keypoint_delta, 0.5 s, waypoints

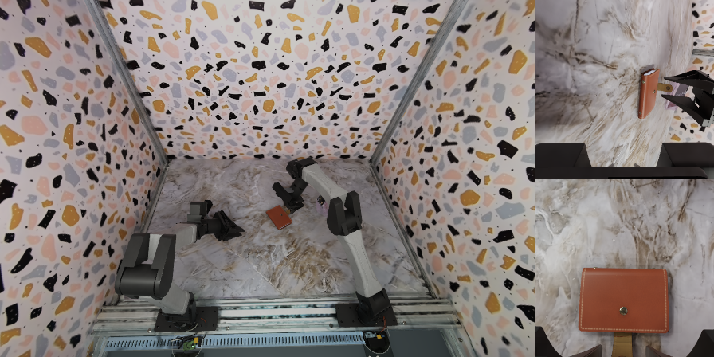R 122 846 557, -42 87 -28, -55 0 84, 46. L -88 809 414, 72 57 40, 46 -82 33, 21. Camera 883, 2 75 66, 100 -3 0

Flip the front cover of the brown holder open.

R515447481457493523486488528 L504497509497496512492503511
